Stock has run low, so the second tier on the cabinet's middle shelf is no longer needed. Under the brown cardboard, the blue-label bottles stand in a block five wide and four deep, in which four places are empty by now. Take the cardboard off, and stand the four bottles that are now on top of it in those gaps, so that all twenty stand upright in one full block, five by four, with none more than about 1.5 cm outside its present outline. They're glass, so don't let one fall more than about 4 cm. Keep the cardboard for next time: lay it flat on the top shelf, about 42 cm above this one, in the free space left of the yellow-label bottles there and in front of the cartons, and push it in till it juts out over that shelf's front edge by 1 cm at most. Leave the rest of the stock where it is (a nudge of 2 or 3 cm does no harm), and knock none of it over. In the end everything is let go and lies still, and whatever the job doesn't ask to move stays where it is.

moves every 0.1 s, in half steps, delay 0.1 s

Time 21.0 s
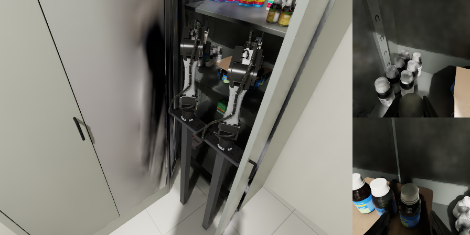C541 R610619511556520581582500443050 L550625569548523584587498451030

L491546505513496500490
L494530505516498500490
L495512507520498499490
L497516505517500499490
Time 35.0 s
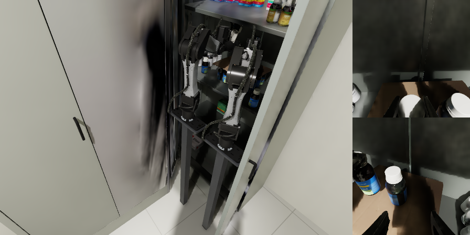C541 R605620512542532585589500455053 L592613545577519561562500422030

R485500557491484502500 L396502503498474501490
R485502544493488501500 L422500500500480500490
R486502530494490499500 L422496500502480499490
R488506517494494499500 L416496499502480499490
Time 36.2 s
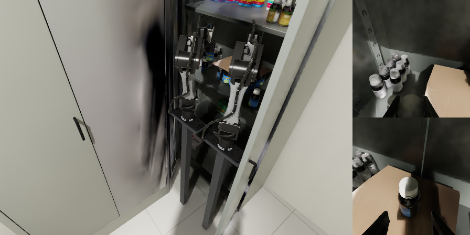C541 R603620520534537586593501463053 L553614550550519584586500449030

L431552498502484499490
L453556497504490499490
L482554500512496498490
L498562501512502498490
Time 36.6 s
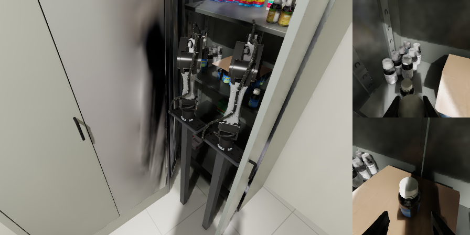C541 R603620521534537586593501463053 L544625550543524587590498456030

L500544500512502498490
L501528502516502497490
L503514503519502497490
L505520503517502496490
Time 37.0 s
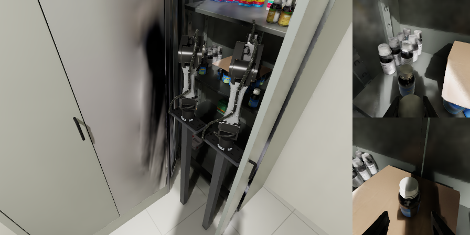C541 R603620521534537586593501463053 L544638550543525587590498456030

L503520500513502497490
L503510500514500498490
L503500500516500497490
L502498499514500498490
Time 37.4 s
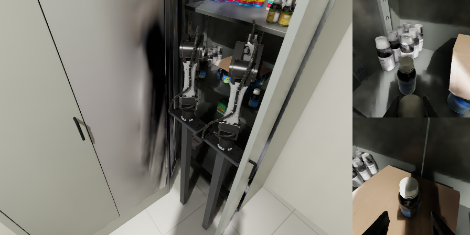C541 R603620521534537586593501463053 L544645551543524587590498456030

L500500497512500498490
L500500497509500498490
L500502497509500498490
L502506496507500499490
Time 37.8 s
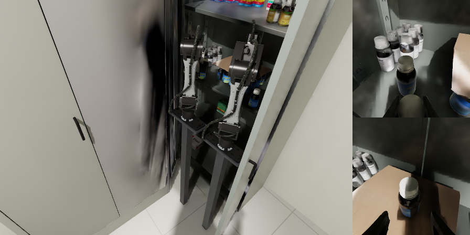C541 R603620521534537586593501463053 L545647552543522588590499456030

L501506494506500498490
L501506492
L500506490
L498506488
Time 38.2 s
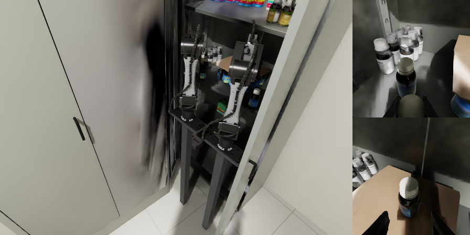C541 R603620521534537586593501463053 L545647553543519588590500456030

L498506488
L498506488
L498506491
L499506493
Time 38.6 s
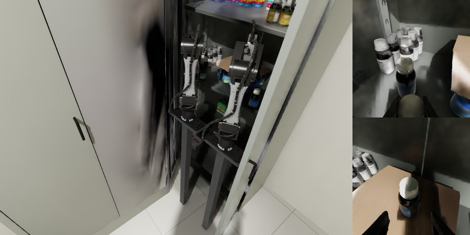C541 R603620521534537586593501463053 L545647552543518588590500456030

L499506496
L500506497
L500506497
L500506497
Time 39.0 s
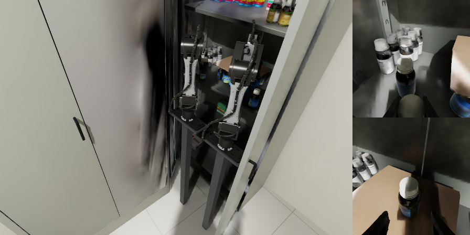C541 R603620521534537586593501463053 L545647552543517588590500456030

L500506497
L500506497
L500506497
L500506497
L499504498
L500504500
L500504500
L500504500
L500504500
L500504500
L500504500
L500504500
L500504500
hold
R507498518 L500504500498500501525
R512498537 L500502500498500501525
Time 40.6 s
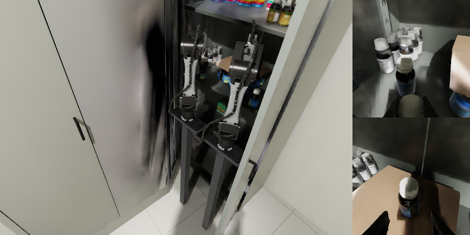C541 R603619521534537586593501463053 L545647551543518588590500456031

R518498550 L500502500498500501522
R518504553 L500488503
R517504546 L483460488510500500500
R515506540 L467440473510500500500
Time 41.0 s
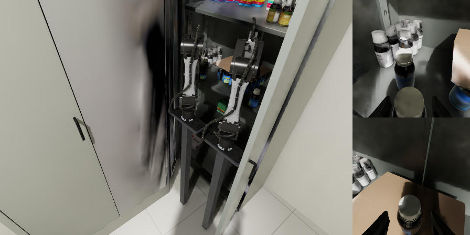C541 R606619529534536587593501463053 L545650551543522587590498456053

R509508524 L466442471509500498500
R505510509 L467448463503502495491
R502512499 L470466452494506492491
R500512497 L472474448490506491494
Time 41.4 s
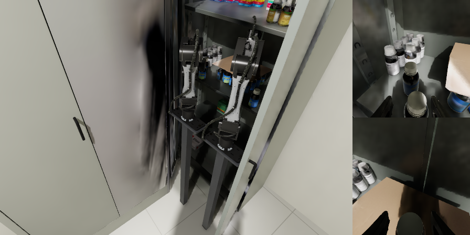C541 R608618534534535587593501463053 L539639546542516589591499458048

R500512497496502501492 L500486456485508476500
R500512497496502501492 L529514463478512464500
R500510497496500501491 L543534464470512455500
R500510497496500501495 L547526466471512449500
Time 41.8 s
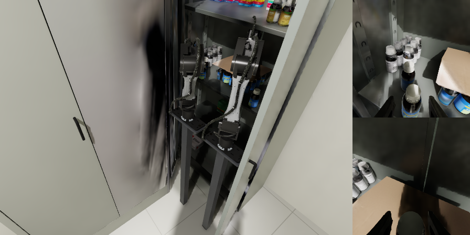C541 R607619534534536587593501463045 L538636540545516588589487457045

R502506499497500500460 L548508468475510448500
R502504499500500500460 L547494472478508445500
R502502499500500500471 L547488472481506446500
R500502500500500500472 L544484474482506444500
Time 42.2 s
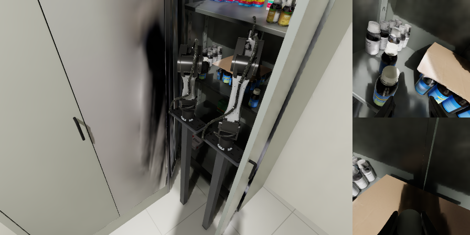C541 R607620533534537587593501463029 L547642533554519582579456458045

R500488497507500496472 L542482476481504446500
R499472496518500493490 L539482478481504446500
R498456491525500490490 L539484478479504447500
R497440484533500486490 L539488478478502448500
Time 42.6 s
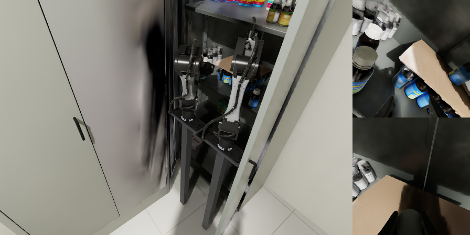C541 R607620534534535587593501463029 L554643529561516577565435462045

R499442454527500488490 L534484482479502453500
R502444428522500492490 L530482486483500457500
R504446414518500493490 L522480489485500460500
R510448406515500493490 L521484488485500463500
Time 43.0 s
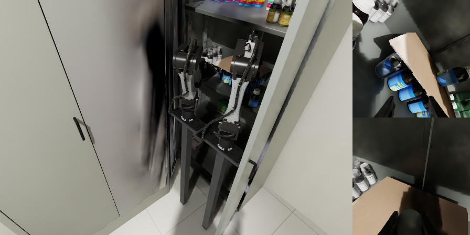C541 R607619528535529589593501463029 L560644524567514573549418471045

R506448407515498493490 L521484488486502465500
R502448405514496491490 L524482488488502466500
R496450433514496491490 L516480494493500472500
R495456434512496493490 L518478493493500472500
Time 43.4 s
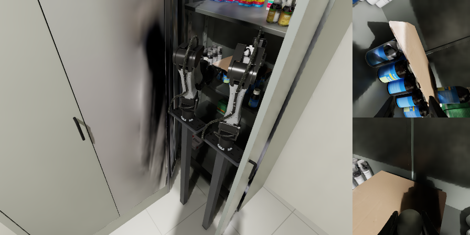C541 R610617511537528589592501461029 L565645521570513570535408481045

R495466429511494494490 L516480492490500472500
R496476410506494495490 L523486486487502469500
R498470429508496494490 L514486491491500476500
R493466433508494494490 L515484493491502476500
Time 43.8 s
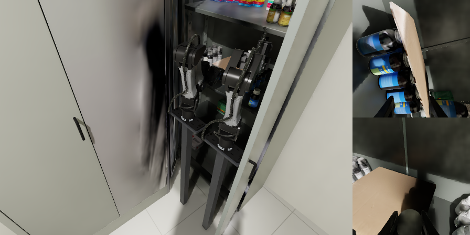C541 R611617501538528588592502460029 L568646519573511568526404488045

R491474430508492494490 L516478492491502474500
R490484412505492496490 L524482488487504469500
R492480431506494495490 L516486492491502476500
R483480436503492495490 L513482494492500478500
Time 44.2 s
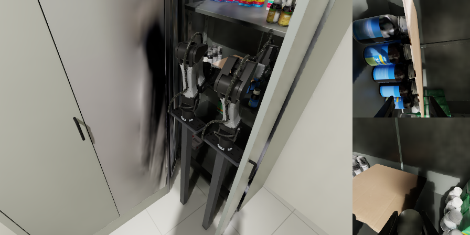C541 R613615488539527588591503459029 L572647517576511565515401499045

R481486433502490496490 L511476494495500478500
R478492414500492497490 L515480493494500477500
R482490434502494496490 L509486495495500481500
R464494441496490498490 L503484500500498487500
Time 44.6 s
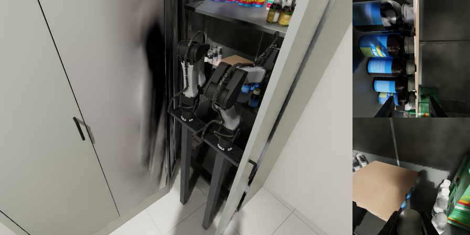C541 R613614478539528588591503458029 L574647515577509563508400504045

R454500447491488502490 L498478504504498489500
R453504440488490502490 L498478504506498492500
R457500445490492500490 L497480503508498494500
R465500464494492499490 L497482503506498495500
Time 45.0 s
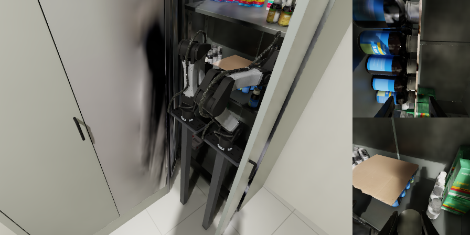C541 R609615469538532587591503459029 L574647515577508563505400506045

R467498473494492499490 L498486501505498496500
R470492476496492498490 L498492501
R471486475497492497490 L498494501
R474480478501494494490
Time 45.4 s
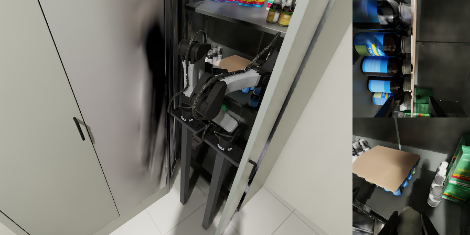C541 R606618464535539585592504460029 L574645515576505564503400504045

R476476484502494493490
R477476485502494493490
R479476484502494493490
R480476485502494493490
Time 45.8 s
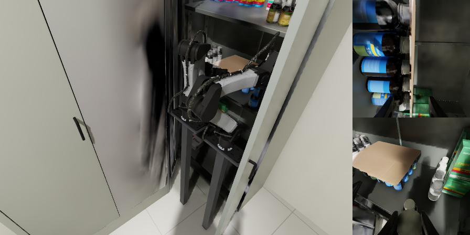C541 R604618461535542584592504460029 L574645515576505564503400503045

R481474490504494492490
R483474496505494493490
R489474499506494492490
R490472500506494492490
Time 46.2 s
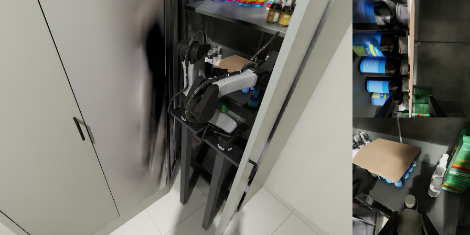C541 R603619459534543583592504461029 L574644515576504564503400503045

R490470500508494491490
R491470502508494491490
R493474501506496492490
R496482501505496493490
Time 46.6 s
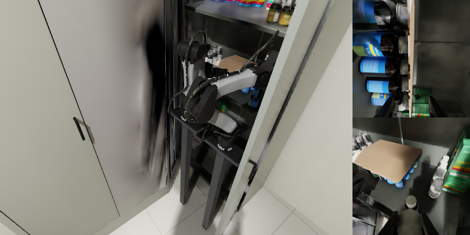C541 R602616459533541585593503462029 L574644515576504564503400503045

R498490501
R501496502
hold
hold
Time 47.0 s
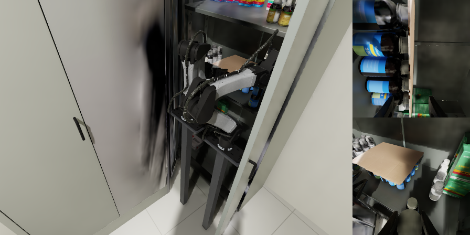C541 R601615459533540586593502463029 L574644515576504564503400503045

hold
hold
hold
hold
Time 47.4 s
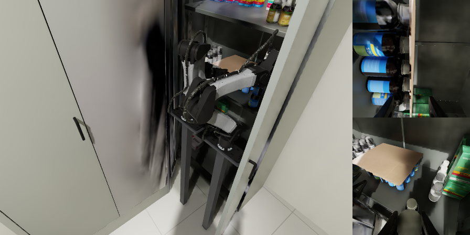C541 R601615459533539586593502463029 L574645515576505564503400503045

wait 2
L519502510498498504500
L538504521494496508500
L552502535495496507500
L551498546497494505500
